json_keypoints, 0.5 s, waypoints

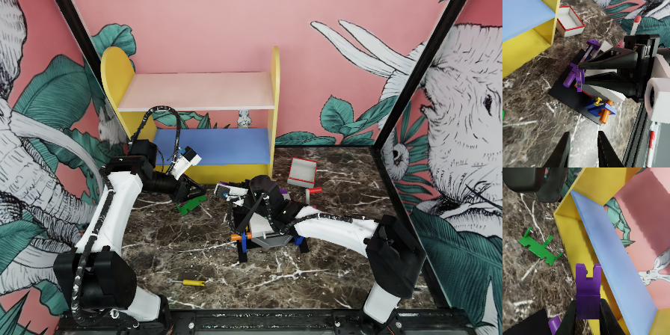R 352 100 218, 67 66 -34, 68 -35 64, 19. L 314 190 260, 22 -75 -62, -74 -54 39, 25. Camera -112 36 878, 64 0 -77, -1 -100 0
{"right": {"points": [271.6, 20.2, 259.5, 338.3, 106.6, 205.8, 364.9, 92.8, 230.8]}, "left": {"points": [287.6, 280.1, 334.8, 297.3, 177.8, 269.0, 330.6, 201.9, 251.5]}}

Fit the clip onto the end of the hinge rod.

{"right": {"points": [255.5, 39.3, 250.5, 329.8, 127.4, 215.6, 342.6, 119.7, 229.4]}, "left": {"points": [287.6, 280.1, 334.8, 297.6, 177.9, 268.9, 330.5, 201.8, 251.6]}}
